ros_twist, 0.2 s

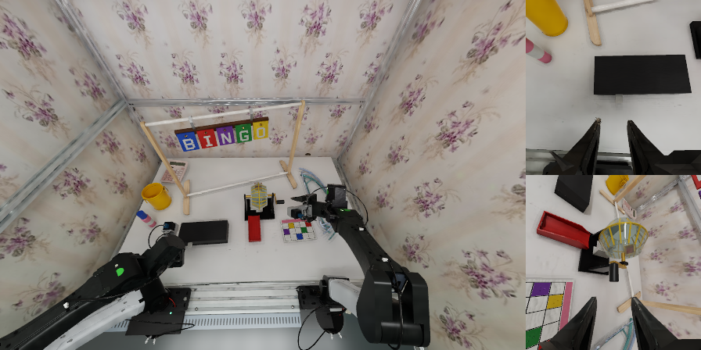R 308 -200 165, 49 72 -50, 69 3 72, 45. L 149 253 115, 56 5 -82, 5 -100 -2, 36. Camera -56 -60 791, 64 -2 -77, -2 -100 1

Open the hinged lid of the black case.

right_twist: {linear: {x: 0.000, y: 0.000, z: 0.000}, angular: {x: 0.00, y: 0.00, z: 0.00}}
right_gripper: {position: 0.045}
left_twist: {linear: {x: 0.014, y: -0.009, z: -0.119}, angular: {x: -0.01, y: 0.00, z: 0.02}}
left_gripper: {position: 0.035}
